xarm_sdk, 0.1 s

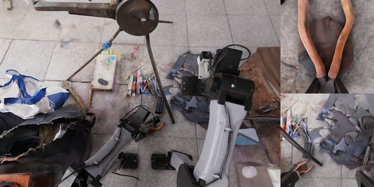R 278 -184 296, 46 -1 -89, -1 -100 1, 92. L 147 21 18, 11 -22 -97, -90 -45 -1, 27. Camera 19 24 823, 39 1 -92, 3 -100 0
right.set_servo_cartesian([277.7, -184.2, 296.4, 179.6, -27.1, -0.2])
right.set_gripper_position(850)
left.set_servo_cartesian([146.7, 20.9, 18.2, -179.7, -14.3, -63.6])
left.set_gripper_position(250)

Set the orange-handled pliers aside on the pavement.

left.set_servo_cartesian([146.0, 41.7, 52.9, -180.0, -14.5, -61.6])
left.set_gripper_position(48)
